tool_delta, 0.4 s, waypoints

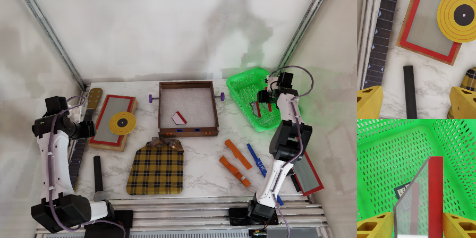R 443 866 663, 2 81 59, 100 -4 1, 46. L -394 735 393, -9 91 40, 98 1 19, 60. Camera 986, -1 85 52, 100 1 0

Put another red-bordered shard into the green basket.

R485503523499507499489 L500500500500500500501
